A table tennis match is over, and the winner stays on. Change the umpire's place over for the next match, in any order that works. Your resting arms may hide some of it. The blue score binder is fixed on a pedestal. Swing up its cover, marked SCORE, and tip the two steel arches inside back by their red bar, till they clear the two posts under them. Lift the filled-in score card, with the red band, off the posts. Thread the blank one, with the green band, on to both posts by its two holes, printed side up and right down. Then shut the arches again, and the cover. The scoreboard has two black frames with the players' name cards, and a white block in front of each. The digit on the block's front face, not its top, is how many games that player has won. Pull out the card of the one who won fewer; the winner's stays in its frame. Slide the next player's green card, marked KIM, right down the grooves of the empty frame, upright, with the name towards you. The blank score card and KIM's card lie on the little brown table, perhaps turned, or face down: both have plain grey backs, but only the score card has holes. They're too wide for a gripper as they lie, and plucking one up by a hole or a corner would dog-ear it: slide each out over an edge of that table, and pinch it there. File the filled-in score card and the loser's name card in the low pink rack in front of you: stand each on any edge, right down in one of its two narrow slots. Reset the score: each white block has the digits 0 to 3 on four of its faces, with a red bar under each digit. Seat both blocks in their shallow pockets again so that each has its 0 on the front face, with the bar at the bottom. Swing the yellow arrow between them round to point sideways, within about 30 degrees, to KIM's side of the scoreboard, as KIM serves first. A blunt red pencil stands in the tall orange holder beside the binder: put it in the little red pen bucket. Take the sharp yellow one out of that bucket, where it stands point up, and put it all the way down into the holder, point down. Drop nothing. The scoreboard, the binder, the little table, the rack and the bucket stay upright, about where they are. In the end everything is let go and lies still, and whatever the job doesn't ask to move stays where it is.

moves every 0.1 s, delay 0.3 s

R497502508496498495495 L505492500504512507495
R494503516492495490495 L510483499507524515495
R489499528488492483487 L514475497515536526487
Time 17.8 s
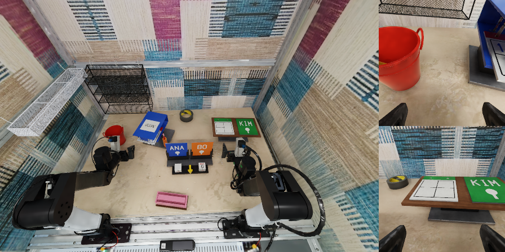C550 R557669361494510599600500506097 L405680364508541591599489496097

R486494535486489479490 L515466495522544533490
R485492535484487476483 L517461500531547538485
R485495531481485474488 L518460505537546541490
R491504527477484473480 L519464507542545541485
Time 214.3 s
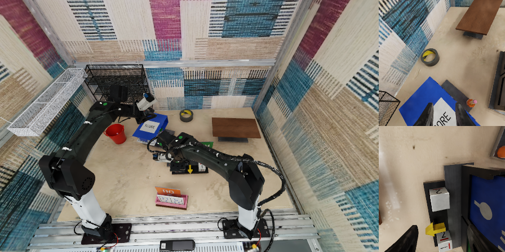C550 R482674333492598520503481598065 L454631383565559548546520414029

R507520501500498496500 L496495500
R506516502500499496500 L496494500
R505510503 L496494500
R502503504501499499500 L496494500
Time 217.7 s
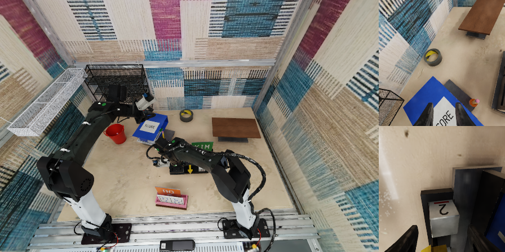C550 R483687334501599516497484599065 L453630383564558551547523415029

R503509498
R502506498
R500501499500500500500
R498497500500500501500
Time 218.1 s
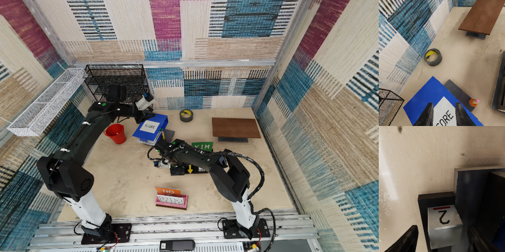C550 R483690335501599517497483599065 L453630383564558551547523415029

R498497500
R498497500
R499498499
hold
hold
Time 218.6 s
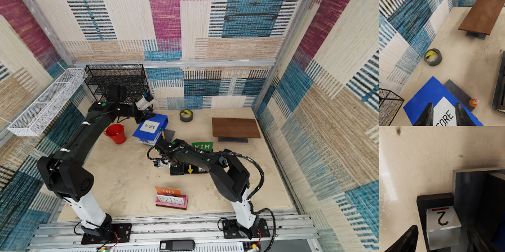C550 R483690335501599517497483598065 L453630383564558551547523415029

R499499499500500501460 L509501494489498493500
R499499499500500501460 L517503488479495486500
R500499499500500501460 L523500481470491481507
R500499499500500500462 L527498477465489479507
R501499499500500500462 L530498474462488478508
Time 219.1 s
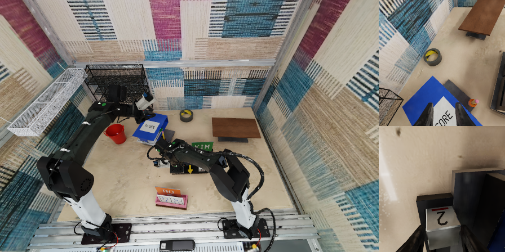C550 R483690335501599517497483598038 L453630382564559550551516415029

R501499499500500500462 L530499473460488479500
R501489495499501501490 L528501472459487480506
R502478491497502502490 L526500472458487481500
R501465488501500502490 L526501472458486482506
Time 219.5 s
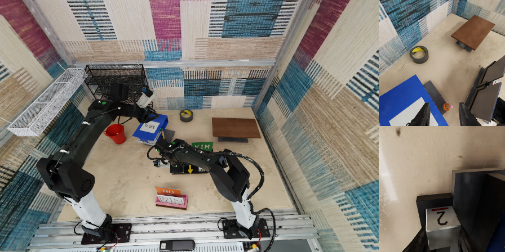C550 R483690335501599517497483598038 L458628377569559543561486422039

R501454484504498502490 L525499471457486483500
R507445494518485507490 L524499471457486484506
R511438506530473512490 L523496470457486485500
R513435509540465514490 L522496470457486487506
